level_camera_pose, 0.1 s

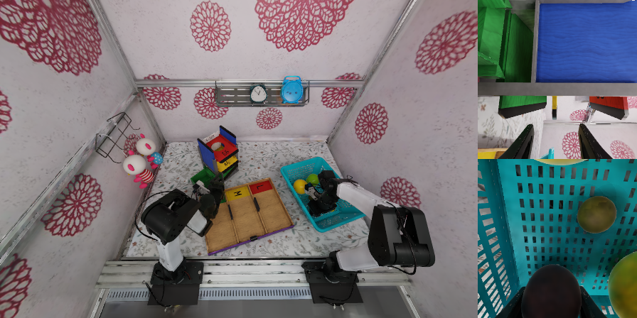R 375 766 303, 0 100 -1, 93 0 36, 52. L -89 669 435, 20 1 98, 1 -100 1, 50. Camera 800, 0 77 64, 100 0 0
R594691326500600499593500536052 L478667359520501598501400501050

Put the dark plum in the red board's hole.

R594676329500600503593499536048
